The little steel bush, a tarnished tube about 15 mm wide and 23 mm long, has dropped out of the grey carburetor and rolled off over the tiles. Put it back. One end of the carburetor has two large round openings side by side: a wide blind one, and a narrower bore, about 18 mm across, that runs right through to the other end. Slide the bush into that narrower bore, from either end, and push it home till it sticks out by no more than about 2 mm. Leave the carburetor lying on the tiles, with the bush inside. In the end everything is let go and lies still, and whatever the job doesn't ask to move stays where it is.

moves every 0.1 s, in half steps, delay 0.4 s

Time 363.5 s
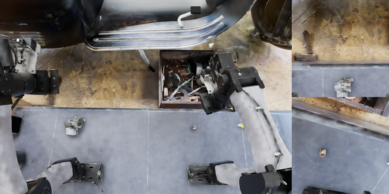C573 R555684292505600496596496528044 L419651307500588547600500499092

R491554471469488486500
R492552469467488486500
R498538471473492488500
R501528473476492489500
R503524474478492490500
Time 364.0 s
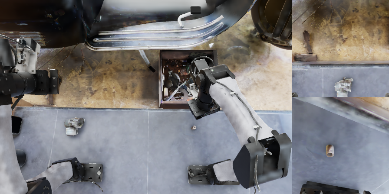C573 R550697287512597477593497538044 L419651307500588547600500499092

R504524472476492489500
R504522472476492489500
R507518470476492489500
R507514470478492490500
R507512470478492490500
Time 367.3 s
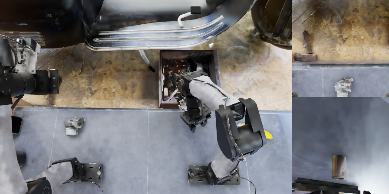C573 R550714277525584451587503550044 L419651307500588547600500499092

R488520515508506507500
R489516513508506507500
R489512513508506507500
R489512513508506507500
R489510513508506507500
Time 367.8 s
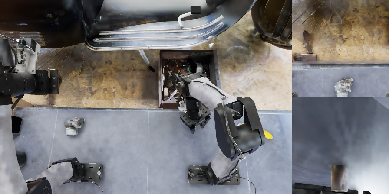C573 R550717277525584452586504550044 L419651307500588547600500499092

R491508512506506507500
R493506508504504506500
R496502505
hold
hold
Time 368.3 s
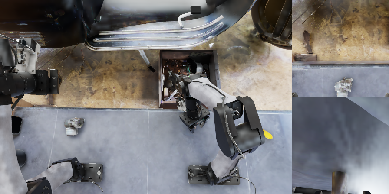C573 R549718278523585453587504550044 L419651307500588547600500499092

hold
hold
R503496499501500498487
R501494498501500498487
R501494498501500498471
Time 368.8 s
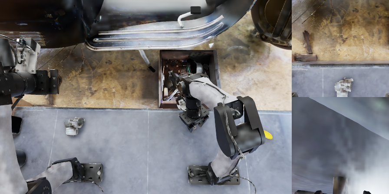C573 R548719279520586454587505548044 L419651307500588547600500499092

R502494501501500498477
R502494501500500500488
R502494501501500498494
R502494501501500498494
R502496501501500498494
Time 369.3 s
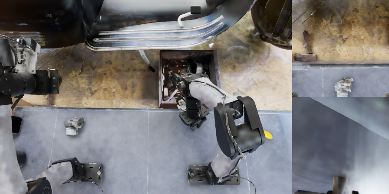C573 R548719279520586454588505548018 L419651307500588547600500499092

R500482500500500500504
R500468500
R487442500507492509500
R476420502515486516500
R475432504515486516500
R480456501506490513500
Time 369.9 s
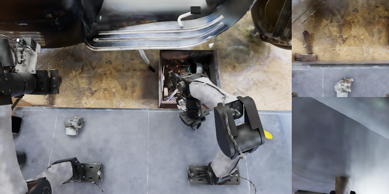C573 R548719279520586454588505548015 L419651307500588547600500499092

R488482498497492508500
R491494497494494504500
R492494499497494503500
R491494501497496503500
R493496502
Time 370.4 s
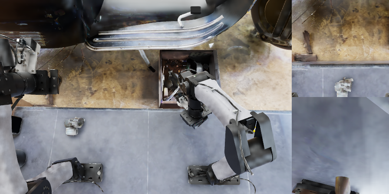C573 R547709279516591462586506551015 L419651307500588547600500499092

R493498502
hold
hold
hold
hold
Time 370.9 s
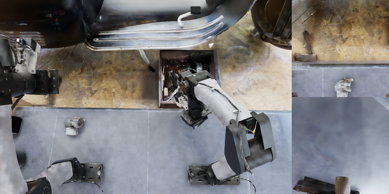C573 R546708279516591461585508553015 L419651307500588547600500499092

hold
hold
hold
R470498502509492510500
R439496503518484520500
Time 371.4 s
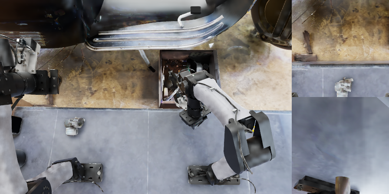C573 R545708279516590460584509553015 L419651307500588547600500499092

R443496505518486520500
R432494511526486527500
R424494517531486533500
R434498516529488530500
R422500514529486532500
R418504515531486533500
R426504515528488529500
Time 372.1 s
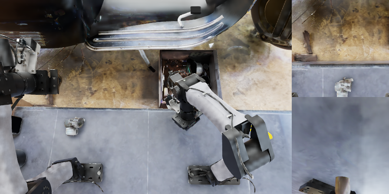C573 R537707278513593466578512561015 L419651307500588547600500499092

R417502516531488533500
R410502520531490537500
R418502519530490534500
R408500519531490537500
R402498523533492538500
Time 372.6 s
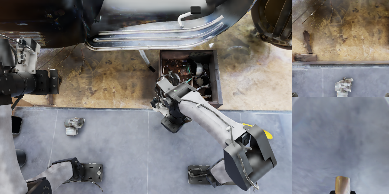C573 R523707277502597478567515572015 L419651307500588547600500499092

R408496524529492536500
R403494526530492539500
R398496528532492541500
R406496525530492539500
R397496524530490541500
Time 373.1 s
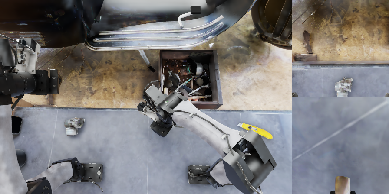C573 R510708276490599488556515582015 L419651307500588547600500499092

R392494528531490543500
R400494527530492541500
R395500525529490543500
R390504526529488543500
R400502527526490539500
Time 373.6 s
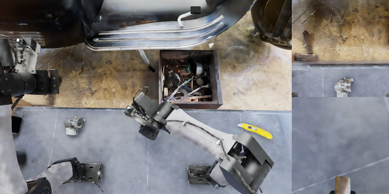C573 R496709276477597498544512589015 L419651307500588547600500499092

R394496527529488543500
R387492529532484546500
R399490525529486543500
R395490525532482546500
R390486526533482549500
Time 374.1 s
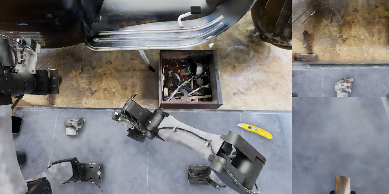C573 R482712277462592506534508594015 L419651307500588547600500499092

R404482524530484545500
R396480521531482548500
R394474521534480551500
R408472519530482545500
R410470518530482547500
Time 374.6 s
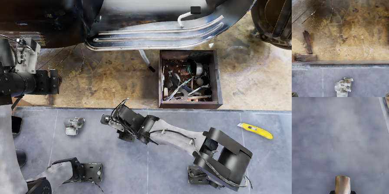C573 R468715277448585511523501597015 L419651307500588547600500499092

R416462520530484547500
R417462518531484548500
R429460514527486542500
R435454514525488541500
R441454515522490538500
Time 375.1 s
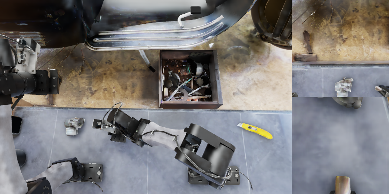C573 R456719278435575513513493599015 L419651307500588547600500499092

R443456515522490538500
R446456512521490535500
R449458511519490535500
R451460512520490533500
R451462512518492532500
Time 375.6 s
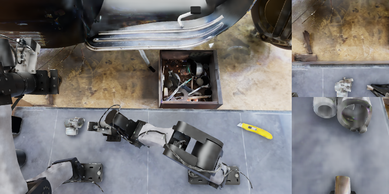C573 R448720278426566514506486599015 L419651307500588547600500499092

R458462510517494530500
R467462509514496524500
R473462509511498521500
R475462510509498521500
R476462508509498521500
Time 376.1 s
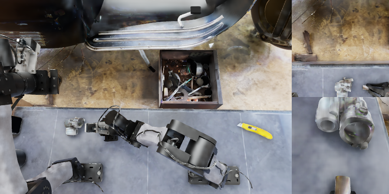C573 R444720279420559514503481598015 L419651307500588547600500499092

R476464508509498521500
R476464508509498521500
R478464509510500519500
R481464510508500518500
R484466509507500515500
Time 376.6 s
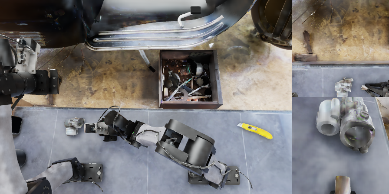C573 R443720279419558513502480598015 L419651307500588547600500499092

R488474508505500510500
R493482506504500508500
R498490506
R499494504
hold
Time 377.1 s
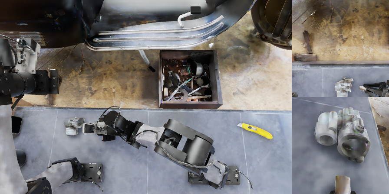C573 R441717279416552514502477597015 L419651307500588547600500499092

hold
hold
hold
hold
R490508486501496498500
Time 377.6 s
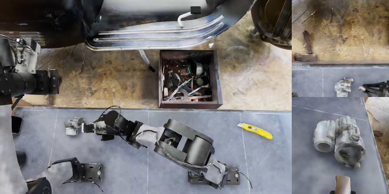C573 R440715279414549515503476597015 L419651307500588547600500499092

R480514473500492500500
R479516475500492500500
R471516474
R469508480
R467502486
R469500491
R473500499
R475502504
R481502506500506500500
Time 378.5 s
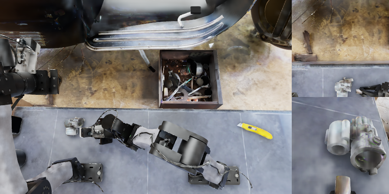C573 R437718275414550511498476597015 L419651307500588547600500499092

R482506504499506497500
R482508504499506497500
R483510505497506497500
R490514505498508495500
R497516503496508492500
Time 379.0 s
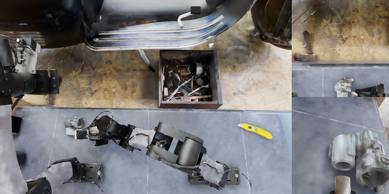C573 R432717274413548509497475597015 L419651307500588547600500499092

R499516502496508492500
R501516503496506494500
R500516504496506494500
R500514504496506494500
R501512503496504494500
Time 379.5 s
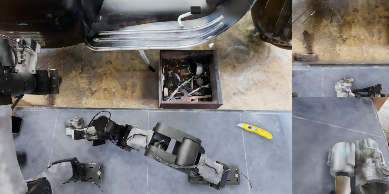C573 R430716274412547510497474597015 L419651307500588547600500499092

R502506501
hold
hold
hold
hold
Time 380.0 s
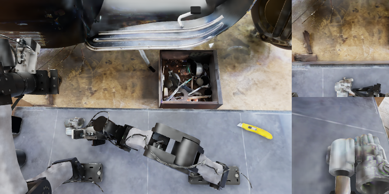C573 R430718274414549511499476597015 L419651307500588547600500499092

hold
R496498499
R494498498
R492498497
R492500497
R494504498
R494504500
R494504500
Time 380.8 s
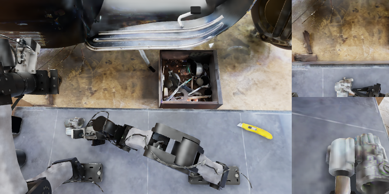C573 R430718274414550511499476597015 L419651307500588547600500499092

R492504499
R494502498
R496502499
hold
hold
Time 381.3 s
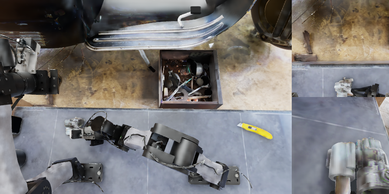C573 R428718274414550511499476597015 L419651307500588547600500499092

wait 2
R498502499502502501500
R494502498
R492500499
R489496500501502503500
R489496500
R489498500499504502500
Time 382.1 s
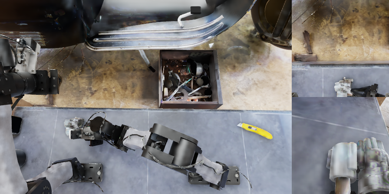C573 R428719274414550511499476597015 L419651307500588547600500499092

R489498500
R493498502
hold
hold
hold
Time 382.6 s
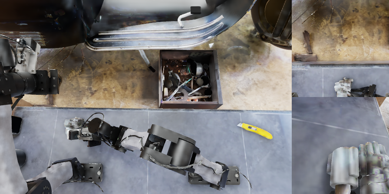C573 R426719273414550512500476597015 L419651307500588547600500499092

R499498502500500500514
hold
hold
R501500503500500500491
R502502501500500500491
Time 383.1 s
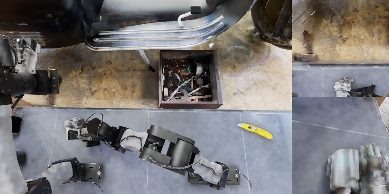C573 R425719273414550513501476597016 L419651307500588547600500499092

R502502501500500500495
hold
hold
hold
R509502499
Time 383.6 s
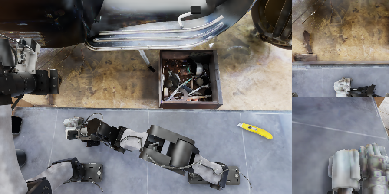C573 R425718274414549513501476597020 L419651307500588547600500499092

R515502499
R520504499
R525504496
R528502493
R527498495
R525496494
R523496496
R523496496
R520496497
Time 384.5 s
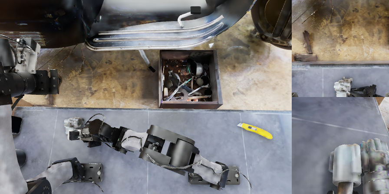C573 R426719273414549514502476597020 L419651307500588547600500499092

R520496497
R521496495
R518496498
R510496497
R503496497
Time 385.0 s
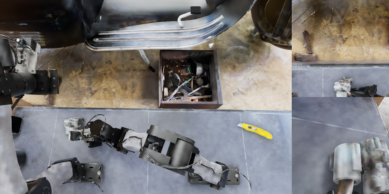C573 R427719273413548514502475597020 L419651307500588547600500499092

R501496498
R499496497
R498496499
R498496499
R498496499
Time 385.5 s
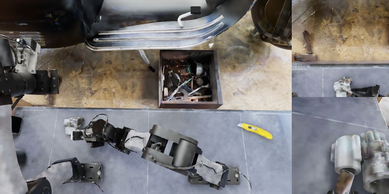C573 R429719273414550513501476597020 L419651307500588547600500499092

R498496499
R498496499
R498496499
hold
R500494500496506499509
R503490499489510494509
R504490500484516492505
R502490501482520491500
R498492506480524491500
R493490508480526491500
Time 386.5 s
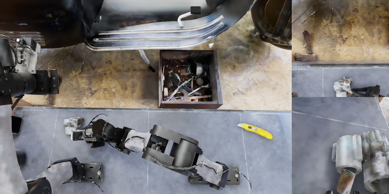C573 R430719273415551513501477597025 L419651307500588547600500499092

R487486506480526491500
R485486505482528491500
R485486505482528491500
R485486505481528493500
R485486507481528493500
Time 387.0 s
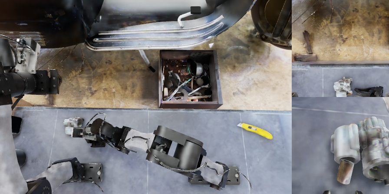C573 R432720273420559513507487599028 L419651307500588547600500499092

R485486507481528493500
R483486505487522495500
R483486505492516499500
R486490503496512500500
R485488505499510502500
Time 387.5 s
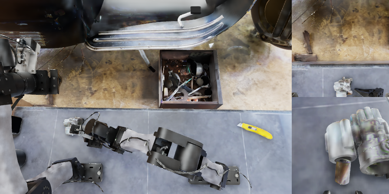C573 R432720273427567516518497598028 L419651307500588547600500499092

R481484506500508504500
R481484506502508505500
R483486505502506505500
R488494504
R494500504
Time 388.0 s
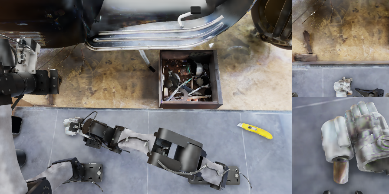C573 R432720273430570516523502597028 L419651307500588547600500499092

R497502503
R499506502
R500506500
R500506500
R500506500
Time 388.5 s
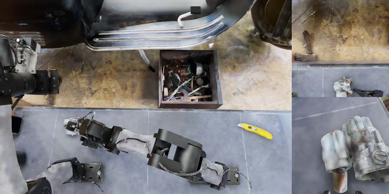C573 R430718274429568519526501596028 L419651307500588547600500499092

R498506499
R498506499
R500506500
R500506500
R500506500
R501508498
R503508499
R503508499
R503506499
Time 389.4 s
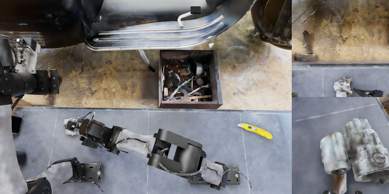C573 R429717274429567519527501596028 L419651307500588547600500499092

R503504499
hold
hold
R497506497
R493508495499498497500
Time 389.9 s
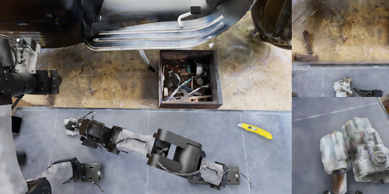C573 R429718274429568519527501596028 L419651307500588547600500499092

R491508497
R488504498
R488496498
R490496498
R492496497
R493496495
R493494495
R495494496
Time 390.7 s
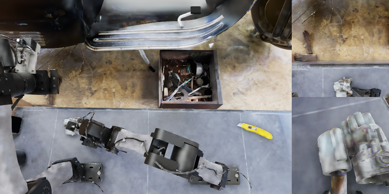C573 R429720274430569519527501596028 L419651307500588547600500499092

R495496496
hold
hold
R504504500
R504506500
R504504500
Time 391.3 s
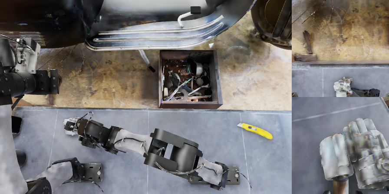C573 R428719274429568519526501596028 L419651307500588547600500499092

hold
hold
hold
hold
R500502500500500500495
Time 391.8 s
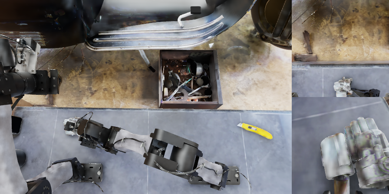C573 R428720274429568518526501596028 L419651307500588547600500499092

R502502501500500500495
R502502501500500500482
R502502501500500500485
R502502501500500500493
R502502501500500500494
R502502501500500500494
R502502501500500500494
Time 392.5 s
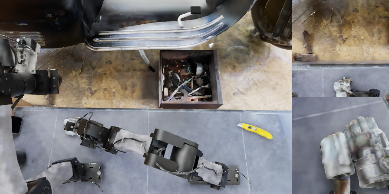C573 R428720274430569518526501596015 L419651307500588547600500499092

R504500500500500500504
R507498498
R514494497
R518488496
R521486495508498490500
R523482496512496479500
R523480496517494470500
R523478496520492463500
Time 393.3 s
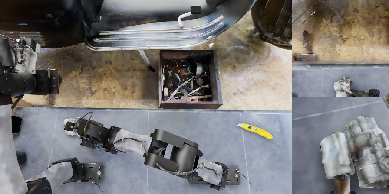C573 R428720274429568518526501596015 L419651307500588547600500499092

R522478498523492461500
R519478501525492462500
R518480504526494463500
R518486504526494463500
R519498505526494458500
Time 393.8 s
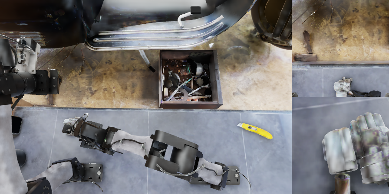C573 R429720273437575520522492597015 L419651307500588547600500499092

R524512505525494456500
R526516505525494454500
R528514504525494456500
R526508505519496466500
R524504505513498477500
